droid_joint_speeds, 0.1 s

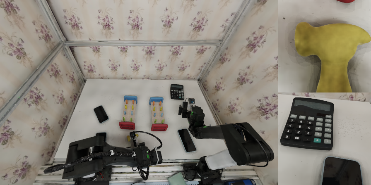R joints 5 90 20 48 14 -3, 381 -307 92, 92 -15 -37, -10 -99 13, 93. L joints -83 99 52 -51 -34 -101, 126 77 39, 55 19 -82, 28 -96 -3, 68. Camera -56 57 793, 63 -2 -77, -2 -100 1

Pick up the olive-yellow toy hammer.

[0.00, 0.00, 0.00, 0.00, 0.00, 0.00, 0.00, 0.08, 0.08, -0.05, 0.16, 0.02, 0.09, 0.27]
